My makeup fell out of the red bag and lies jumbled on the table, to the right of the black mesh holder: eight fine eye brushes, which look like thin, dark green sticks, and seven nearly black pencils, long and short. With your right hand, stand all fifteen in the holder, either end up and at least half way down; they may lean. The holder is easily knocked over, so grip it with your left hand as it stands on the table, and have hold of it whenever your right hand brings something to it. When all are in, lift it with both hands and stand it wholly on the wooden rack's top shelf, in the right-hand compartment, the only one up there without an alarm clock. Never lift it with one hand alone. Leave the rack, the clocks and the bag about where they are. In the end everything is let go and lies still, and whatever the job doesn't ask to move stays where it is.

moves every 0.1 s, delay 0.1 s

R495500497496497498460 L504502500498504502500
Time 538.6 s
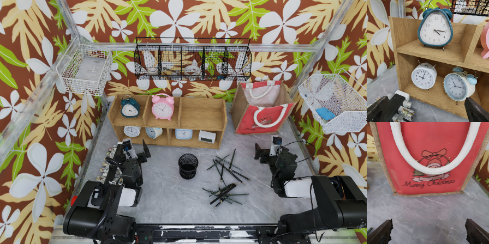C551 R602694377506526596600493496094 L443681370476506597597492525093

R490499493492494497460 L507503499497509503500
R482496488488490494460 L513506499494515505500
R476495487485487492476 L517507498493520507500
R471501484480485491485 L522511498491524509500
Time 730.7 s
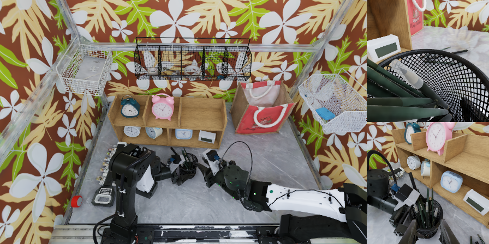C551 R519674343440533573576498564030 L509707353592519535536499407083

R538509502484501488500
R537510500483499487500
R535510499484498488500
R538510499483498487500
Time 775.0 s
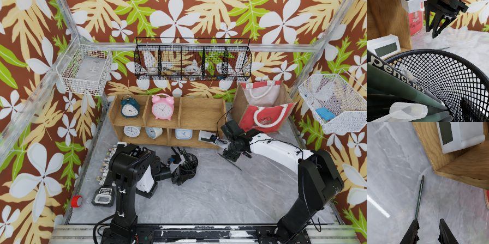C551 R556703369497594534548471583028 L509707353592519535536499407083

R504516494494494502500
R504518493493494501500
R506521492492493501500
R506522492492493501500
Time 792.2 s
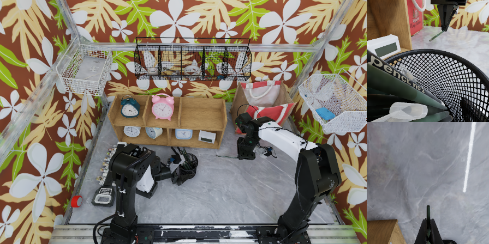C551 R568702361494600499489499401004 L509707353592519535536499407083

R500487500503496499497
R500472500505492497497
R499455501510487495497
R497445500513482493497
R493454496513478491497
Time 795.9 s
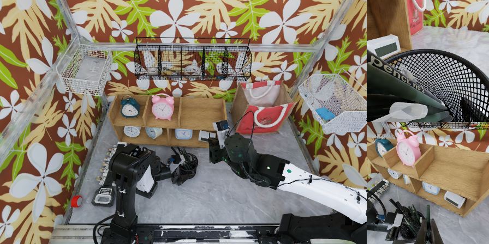C551 R524652354456542579589507546004 L509707353592519535536499407083

R450510506509486500497
R451507506510487502497
R456503506509489504497
R463512503508490504497
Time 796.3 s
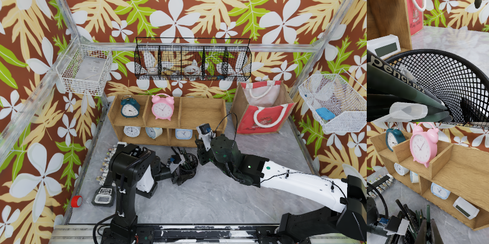C551 R512659357450542576583499555004 L509707353592519535536499407083

R471518500508492505497
R479528497507493506497
R484535495505494505497
R487526495504495505497
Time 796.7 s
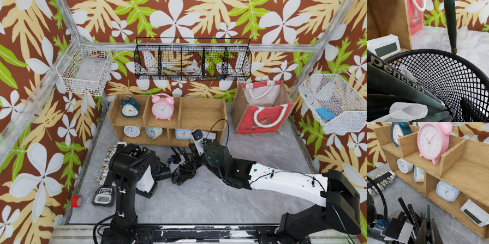C551 R508668357447540575581496559004 L509707353592519535536499407083

R488517496504496507497
R489514496504496507497
R490515496504496506497
R490514496504496505497
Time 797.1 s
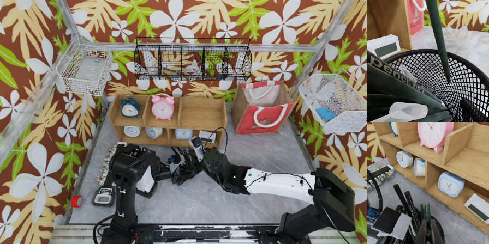C551 R508676356447539575581496559004 L509707353592519535536499407083

R490509496503496505497
R490507496503496505497
R490506496503496505497
R491508495503496504497
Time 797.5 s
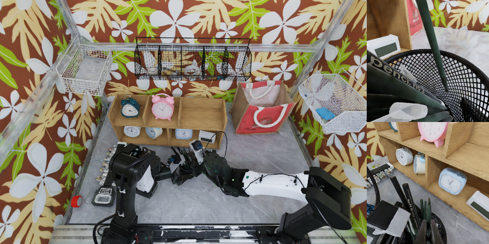C551 R508680356446538575580497559004 L509707353592519535536499407083

R491509495503496504497
R491509495503496504497
R491506496503497504497
R491503497502497504497
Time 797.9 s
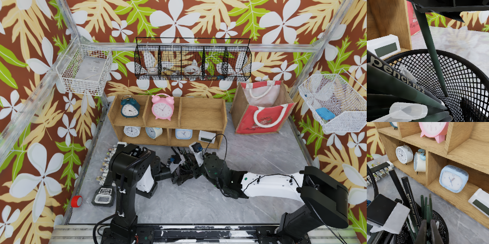C551 R508683355446538575580497560004 L509707353592519535536499407083

R492500497502497504497
R492500497502497504497
R492500497502497504497
R493500497502497504497
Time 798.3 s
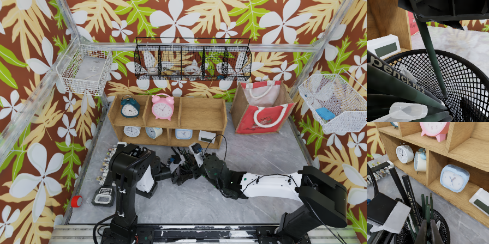C551 R507684355445537575580497560004 L509707353592519535536499407083

R493500497502497503497
R494498498502497503497
R495496499502498502497
R497496499
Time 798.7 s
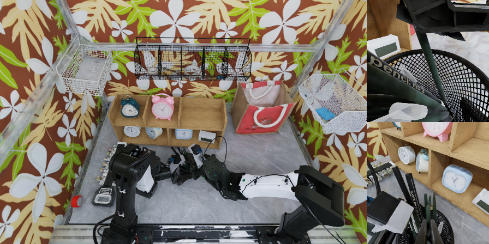C551 R506684355444535575579498561004 L509707353592519535536499407083

R499498500
hold
hold
R501501500499500500517
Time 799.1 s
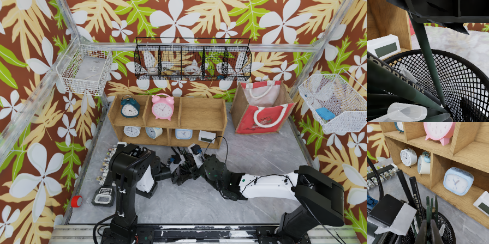C551 R506684354442534574579498562004 L509707353592519535536499407083

R501501500499500500517
R501501500500500500513
hold
hold
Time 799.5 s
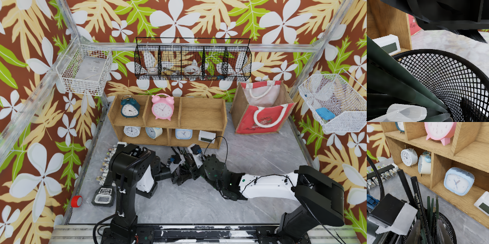C551 R506684354442534574578498562020 L509707353592519535536499407083

hold
R506493495499502500500
R510486489499503500500
R517475480498505499500
R523465475498508500500
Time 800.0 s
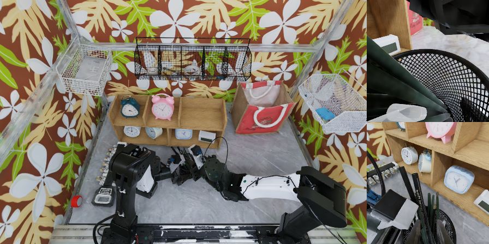C551 R506683352442535574578498562020 L509707353592519535536499407083

R526470479497512499500
R528482484495516497500
R526498494493522495500
R524503500492526496500
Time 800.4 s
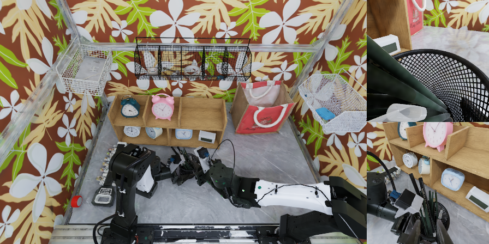C551 R511674344447536577582500557020 L509707353592519535536499407083

R523505505492529497500
R523510507492531497500
R524516508492531495500
R526518508492531495500
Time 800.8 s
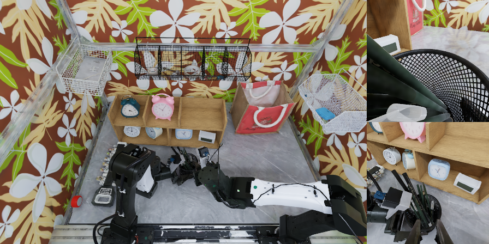C551 R515676344467545583593502536020 L509707353592519535536499407083

R526518509493530496500
R525518508494530496500
R522511505497522496500
R517506503498518496500
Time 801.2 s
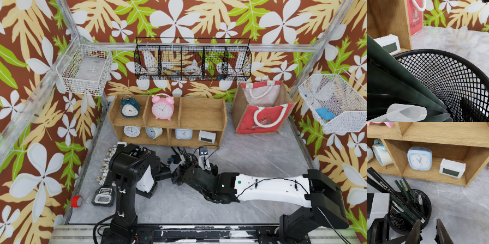C551 R518683347489553584599501512020 L509707353592519535536499407083

R513502501499516496500
R505498501501513497500
R502497499502510497500
R503496496502507496500
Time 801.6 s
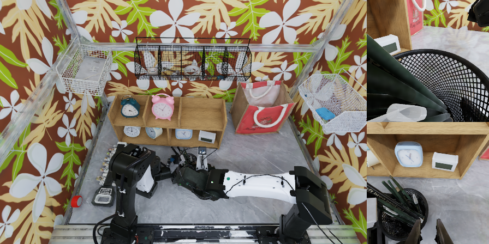C551 R518686347500557582600501499020 L509707353592519535536499407083

R502493497503505496500
R501492498503504496500
R501493499503504496500
R500493499503504496500
